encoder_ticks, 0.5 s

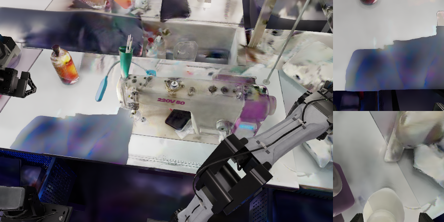R joints -49 104 100 -52 -13 -18, 331 -558 219, 53 -26 -81, -46 -89 -1, 55. L joints 12 76 99 -85 5 12, 272 271 309, 47 0 -88, -2 -100 -1, 92. Camera -101 -206 809, 57 8 -82, 14 -99 0
1485,3231,3188,1452,1898,1841,55,2182,2918,3179,1082,2107,2180,92

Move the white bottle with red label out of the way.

1497,3233,3172,1446,1911,1843,13,2182,2918,3179,1082,2107,2180,92
